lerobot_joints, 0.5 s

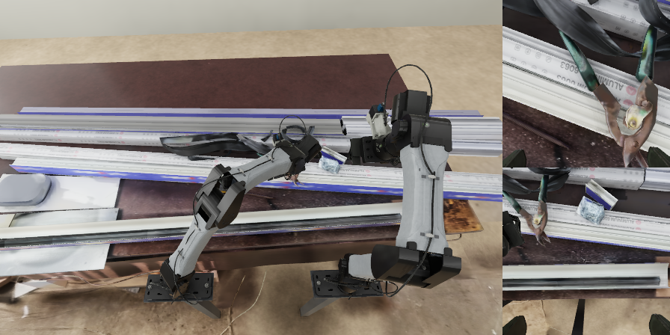R joints -12 77 98 -84 -7 -12, 275 -298 388, 45 2 -89, 3 -100 -1, 92. L joints -51 132 114 -55 -30 -62, 390 -81 172, 54 12 -83, 27 -96 4, 92. Camera -155 20 974, 56 1 -83, -2 -100 -2
{"right_j1.pos": -12.4, "right_j2.pos": 77.3, "right_j3.pos": 97.7, "right_j4.pos": -84.2, "right_j5.pos": -6.9, "right_j6.pos": -12.0, "right_grip.pos": 100, "left_j1.pos": -50.7, "left_j2.pos": 131.6, "left_j3.pos": 113.7, "left_j4.pos": -55.0, "left_j5.pos": -29.6, "left_j6.pos": -61.9, "left_grip.pos": 100}

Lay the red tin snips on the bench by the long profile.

{"right_j1.pos": -12.4, "right_j2.pos": 77.3, "right_j3.pos": 97.7, "right_j4.pos": -84.2, "right_j5.pos": -6.9, "right_j6.pos": -12.1, "right_grip.pos": 100, "left_j1.pos": -54.1, "left_j2.pos": 155.5, "left_j3.pos": 151.2, "left_j4.pos": -69.0, "left_j5.pos": -34.9, "left_j6.pos": -70.5, "left_grip.pos": 100}
